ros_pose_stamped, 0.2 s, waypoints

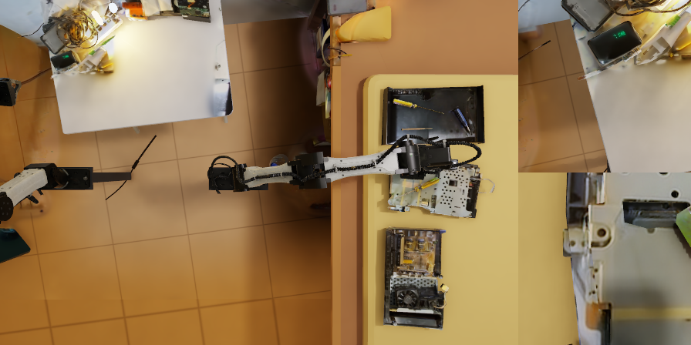R 47 -869 163, -8 -48 -87, -99 10 4, 31. L 269 310 271, 48 -4 -88, -9 -100 0, 31. Camera 24 -369 1300, 0 -1 -100, 0 -100 1
right_pose: {position: {x: 0.0471, y: -0.8693, z: 0.1626}, orientation: {x: 0.653, y: -0.714, z: 0.155, w: 0.199}}
right_gripper: {position: 0.0310}
left_pose: {position: {x: 0.2687, y: 0.3099, z: 0.2706}, orientation: {x: 0.968, y: -0.042, z: 0.249, w: 0.009}}
left_gripper: {position: 0.0308}

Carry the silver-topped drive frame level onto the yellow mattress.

right_pose: {position: {x: 0.0728, y: -0.8691, z: 0.1863}, orientation: {x: 0.650, y: -0.700, z: 0.235, w: 0.179}}
right_gripper: {position: 0.0318}
left_pose: {position: {x: 0.2690, y: 0.3099, z: 0.2706}, orientation: {x: 0.967, y: -0.042, z: 0.249, w: 0.009}}
left_gripper: {position: 0.0317}
